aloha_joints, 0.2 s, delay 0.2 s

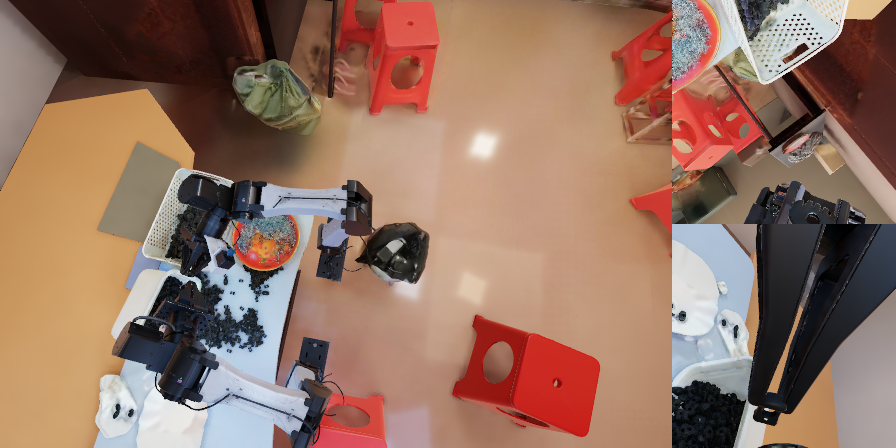R joints 8 73 73 -32 -59 -87, 300 -11 341, 31 91 -28, 57 5 82, 22. L joints -13 79 97 -69 40 -95, 282 26 350, 33 -73 -59, 80 -12 59, 9. Camera -53 49 1115, 5 -29 -96, -98 -19 0
[-0.221, 1.382, 1.698, -1.202, 0.699, -1.653, 0.10, 0.140, 1.270, 1.268, -0.565, -1.026, -1.517, 0.23]

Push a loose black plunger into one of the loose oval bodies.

[-0.225, 1.368, 1.695, -1.186, 0.715, -1.660, 0.00, 0.139, 1.268, 1.261, -0.554, -1.030, -1.533, 0.00]
